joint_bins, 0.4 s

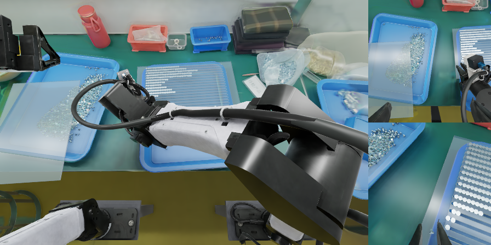R joints 56 113 69 -5 23 23, 325 147 58, 65 30 -70, 42 -91 1, 15. L joints 14 77 100 -84 7 11, 276 275 311, 49 0 -87, 1 -100 1, 92. Camera 50 1 552, 40 0 -91, 0 -100 0

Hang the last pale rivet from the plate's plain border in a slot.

128 129 128 129 128 128 41 128 128 128 128 128 128 255
